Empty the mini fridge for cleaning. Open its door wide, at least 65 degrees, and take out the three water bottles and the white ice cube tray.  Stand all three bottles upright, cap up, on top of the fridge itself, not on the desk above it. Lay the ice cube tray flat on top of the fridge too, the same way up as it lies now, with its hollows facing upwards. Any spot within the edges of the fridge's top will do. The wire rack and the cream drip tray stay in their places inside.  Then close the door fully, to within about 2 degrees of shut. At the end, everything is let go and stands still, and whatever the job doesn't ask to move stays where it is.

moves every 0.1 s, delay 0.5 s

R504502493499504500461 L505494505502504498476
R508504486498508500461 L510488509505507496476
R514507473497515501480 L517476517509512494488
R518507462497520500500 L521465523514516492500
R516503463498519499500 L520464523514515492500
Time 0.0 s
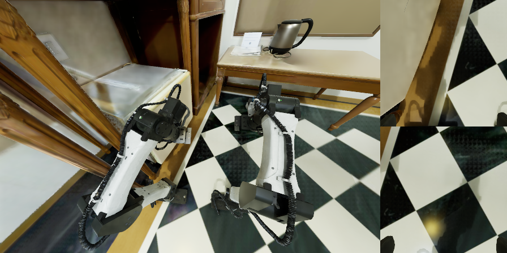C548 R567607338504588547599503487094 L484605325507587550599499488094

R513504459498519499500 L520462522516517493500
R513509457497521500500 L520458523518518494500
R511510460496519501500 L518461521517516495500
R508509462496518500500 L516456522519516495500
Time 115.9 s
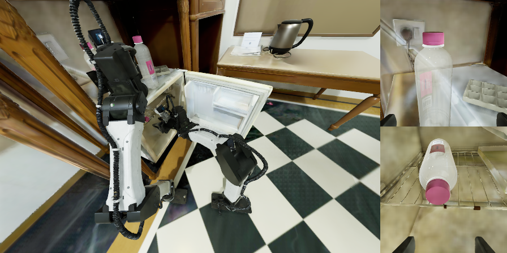C548 R445611359407518533535505594055 L433534349433492573574498567094

R488489505503501501500 L528521502486517506500
R492490505503502501500 L523522504487514505500
R495491504503502501500 L520521504488512504500
R495492504503502501500 L519519502489511504500
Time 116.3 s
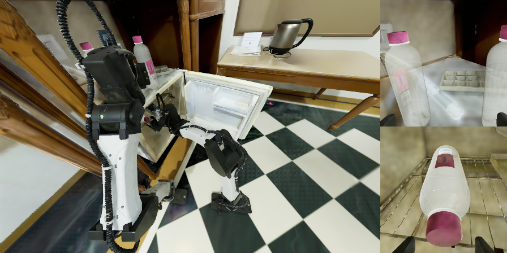C548 R434611361406518528529505595055 L444534346454493589588507546094

R495492504502502501500 L517517500490510503500
R495492504502502501500 L516517500490509503500
R495492504502502501500 L515516501490508503500
R495492504503502501500 L513517503490507503500
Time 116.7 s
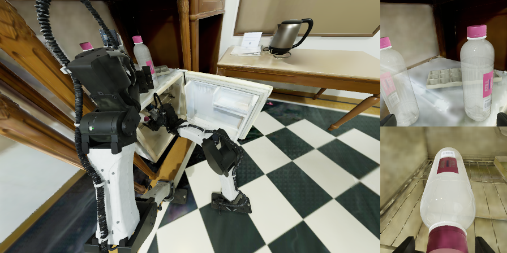C548 R431610361405517527529505596055 L450534342467494594594512533094

R495492503503502501500 L511517503490506503500
R496493502 L509516502491505503500
R497493502 L508516503491505502500
R498493503 L508516504491504502500
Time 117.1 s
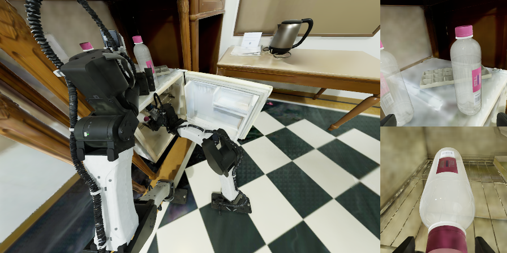C548 R431610362406517528529505596055 L453534340474494596595513527094

R498493503 L507517506491503502500
R498494502 L506518507491503502500
R498496502 L505518507491502502500
R498496501 L505518508490502502500
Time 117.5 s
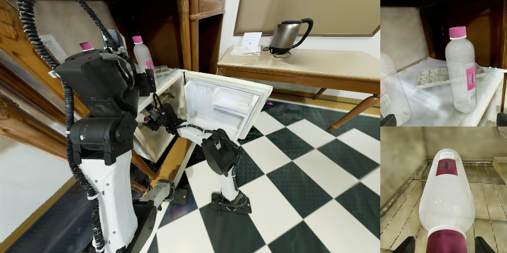C548 R431610362406517528530504595055 L455534339477494597596514524094

R498497501 L505519509490502502500
R498498501 L505519509490502502500
R498497501 L505518507491502502500
R498497501 L505518508490502502500
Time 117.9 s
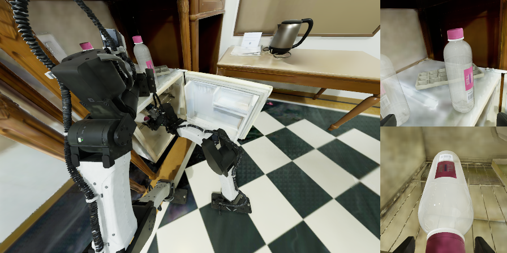C548 R431609362406517529530504595055 L455533338478493597596514523094

R499497501 L505519509490502502500
R499497501 L505519510490502502500
R499498501 L505518508491502502500
R499498501 L505518508490502502500
R499498501 L505519509490502502500
R499498501 L505519509490502502500
R499498501 L505518508491502502500
R499498501 L505518508491502502500
R499498500 L505519509490502502500
R499498500 L505519510490502502500
L505519510490502502500
L505518509491502502500
L505518508491502502500
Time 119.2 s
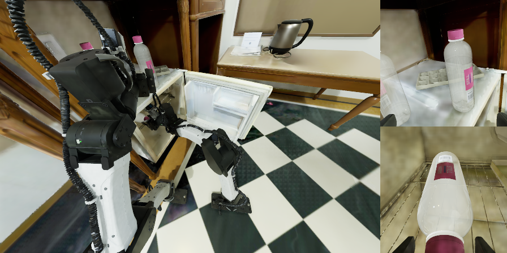C548 R430609362406517530530504595055 L455533338478493597596514523094

L505519509490502502500
L505519510490502502500
R502496499500500500489 L505519510490502502500
R505493498500499500489 L505518509491502502500
R505494498500499500494 L505518508491502502500
R504494498 L505519509490502502500
R504494498500500500460 L505519510490502502500
R504494498500500500460 L505519510490502502500
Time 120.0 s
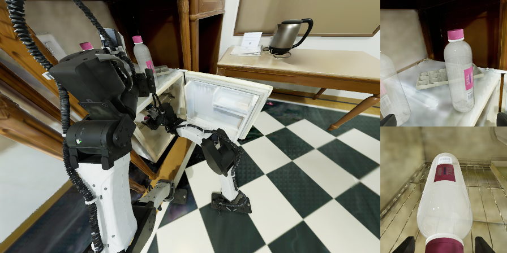C548 R430609362406516530531503595053 L455533338478493597596514523094

R504494498500500500469 L505518508491502502500
R504494498500499500471 L505518508491502502500
R504494498500499500471 L505519509490502502500
R504494498500499500472 L505519510490502502500
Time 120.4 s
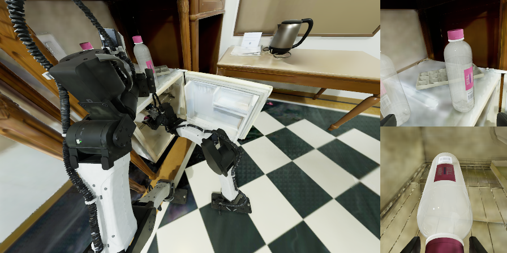C548 R430609362406516530531503595038 L455533338478493597596514523094

R505486498502499502490 L505519510490502502500
R505478498504499504490 L505518509491502502500
R505470497506500506490 L505519509491502502500
R504463497508499508490 L505519509490502502500
R505463497508499508490 L505519510490502502500
R505463497508499508490 L505519510490502502500
R505463497508499508490 L505519509491502502500
R505463497508499508490 L505518509491502502500
R505463497508499508490 L505519509490502502500
R504464496508499507490 L505519510490502502500
R503465495508499507490 L505519510490502502500
R503465495508499507490 L505519509490502502500
R503466495507499507490 L505518509491502502500
R503466495507499507490 L505518508491502502500
R503466495507499507490 L505518509491502502500
R503465496507499507490 L505519510490502502500
R503466496507499507490 L505519510490502502500
R503467495507499507490 L505519510490502502500
R503467495507499507490 L505519509491502502500
R503467495507499507490 L505518509491502502500
R503467495507499507490 L504517506492502502500
R503467495507499507490 L504517507491502502500
R503468495507499507490 L504517507492502502500
R502469495507499506490 L504516507492502502500
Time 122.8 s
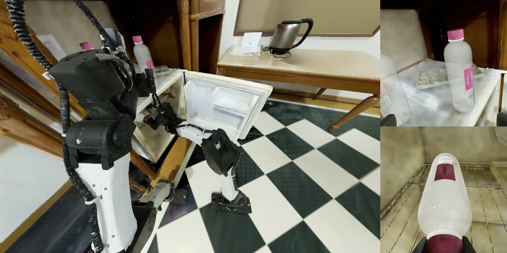C548 R430608363406516530531503595029 L456533338478493597596514522094

R501473496506499506490 L503515505492501501500
R500478498505499505490 L503516507492501501500
R500482499505499505490 L503515506492501501500
R500483499505499505490 L503514505493501501500
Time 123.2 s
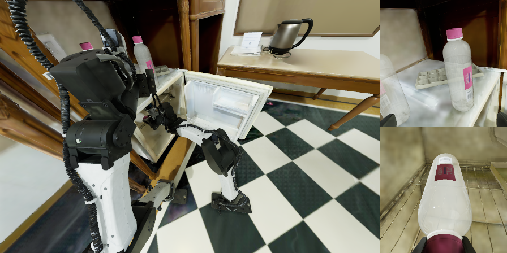C548 R430608362406516530531503595029 L456533338479493598596515522094

R500483499505499505490 L503514505493501501500
R499483499505499505490 L503513505493501501500
R499483499505500505490 L502513505493501501500
R500483499505500505490 L502513505493501501500
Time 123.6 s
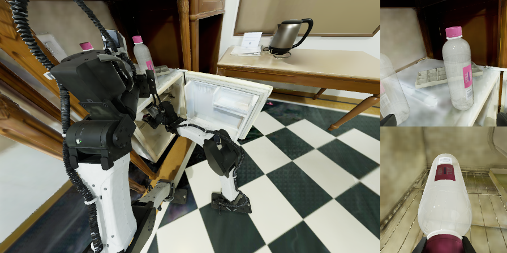C548 R431605362406514530530502595029 L456534338479494598596515522094

R507486499504501505490 L507513507493504505500
R515489498503502506490 L511513510493507509500
R526496493502503506490 L516513512493511514500
R537501491501504506490 L520513515493513517500
R534503493501504506490 L519513516494512516500
R535501491501502506490 L519513517495513517500
R535499487501500506490 L519512516496513518500
R534499484501498505490 L518512516496512517500
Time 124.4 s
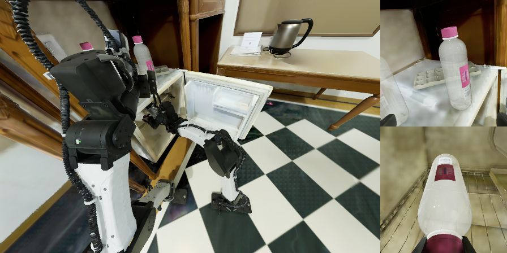C548 R432605360406514530530501595029 L457534338483494598596519518094

R536496483500498505490 L519512515497512517500
R538494484499499505490 L517512515497512516500
R541497483497500505490 L515513515497511516500
R530500488496500504490 L512512514497509513500
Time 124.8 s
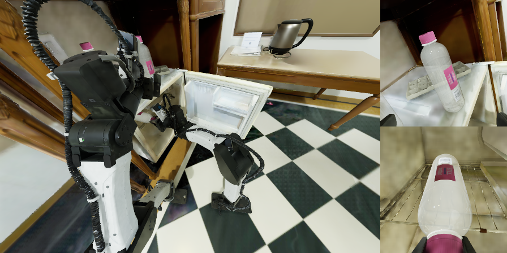C548 R444607357407512534534502594029 L462534340494494600594534507094

R530503489492501504490 L513513513497509513500
R531506490487502504490 L514514513497510514500
R539510488482503504490 L514515513498510515500
R531512493484503502490 L511515513498508512500
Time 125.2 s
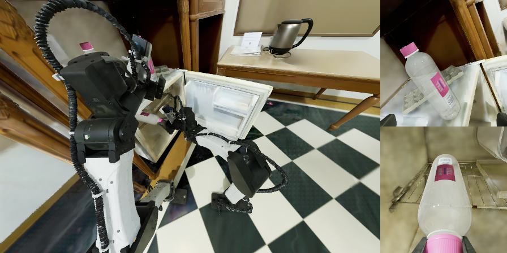C548 R457605352406510534534504594029 L466534342506493600588548498094

R530513492481503503490 L511515512498509513500
R530516490478503503490 L512515512499510514500
R534521486474503503490 L513514512499510515500
R538517490471504504490 L515516512500512517500
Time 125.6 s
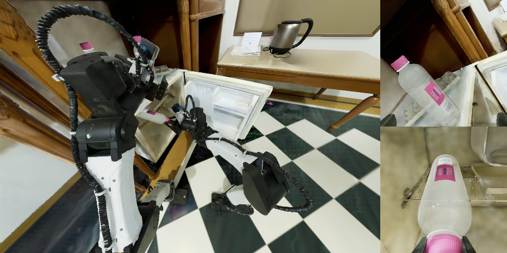C548 R468600349407506535536508593029 L469533342515492599581559493094

R538513494468504505490 L516515510501513519500
R527516498471502504490 L513516511501511516500
R525514500469502504490 L514517510501512516500
R526506501468502506490 L514517509502513517500
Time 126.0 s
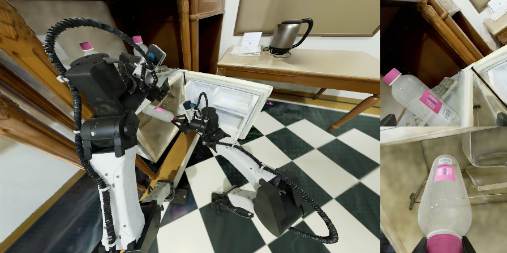C548 R479594345408503539539519590029 L472534344523492597572569489094

R521501500473501506490 L511516508501511515500
R525491497474502508490 L512517507502511516500
R525488493473502509490 L512519507503512518500
R518494492476499508490 L509520509501510514500
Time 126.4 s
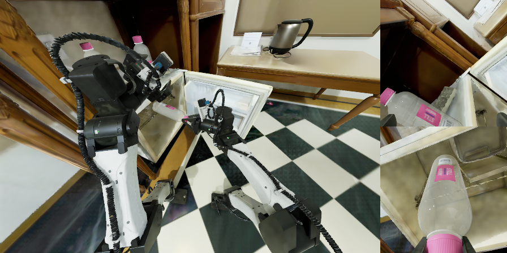C548 R492591342410505544543537583029 L476535344534491593558580486094

R517490496475501509490 L507522508502508515500
R515488498473501510490 L507525507503508516500
R513490501473501509490 L505525508502506515500
R513485505474501509490 L505526505502506515500
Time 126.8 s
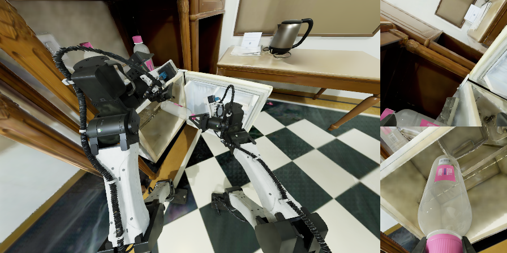C548 R501588342412508547544556571029 L480535343545491589543589487094

R510485509473500509490 L506526503502506515500
R510484513471500510490 L506531503502505515500
R507497516473500508490 L504527504500504511500
R507503518475500508490 L503526505499503509500
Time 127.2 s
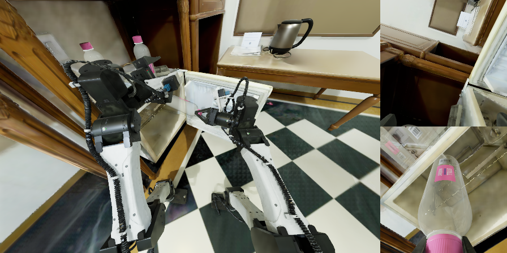C548 R508577339413507550541568561029 L482538344553493584528596491094

R507507518476500507490 L503524505498503507500
R508505520478501506490 L502525506497503506500
R508504521481501505490 L502524506496503505500
R507508520482501505490 L502523506496503504500
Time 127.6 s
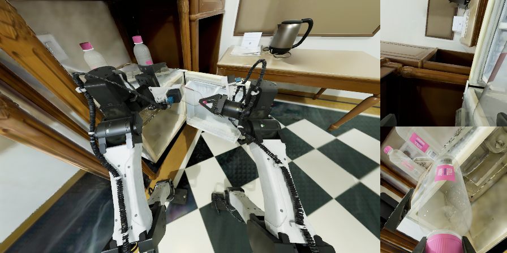C548 R512562337414505551536575555029 L484542342558495581513599497094

R506512521482500505490 L501522507495502503500
R505517522482500504490 L501520506495502502500
R505519524483500503490 L500518507494501501500
R505519524484500503490 L500519507493501500500
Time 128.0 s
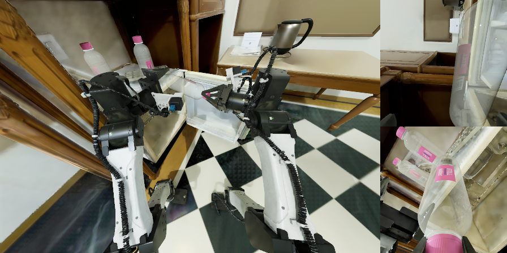C548 R514554337415504552533581549029 L485545342560496580505600501094

R506518525485501503490 L500519507493501499500
R506517525486501503490 L500520507492501499500
R506517525487501503490 L500519507492501499500
R505519525486501502490 L500518507493501499500
